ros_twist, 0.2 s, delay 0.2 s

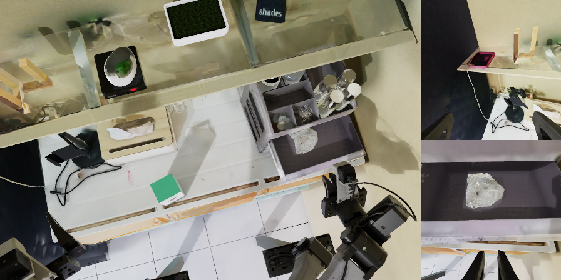R 191 -303 172, 80 1 -60, 2 -100 1, 16. L 210 310 498, 91 36 -22, 33 -93 -15, 92. Camera 161 15 1096, 21 -5 -98, -24 -97 0

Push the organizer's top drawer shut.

right_twist: {linear: {x: 0.068, y: -0.010, z: -0.011}, angular: {x: -0.02, y: -0.07, z: -0.09}}
right_gripper: {position: 0.016}
left_twist: {linear: {x: 0.000, y: 0.000, z: 0.000}, angular: {x: 0.00, y: 0.00, z: 0.00}}
left_gripper: {position: 0.092}
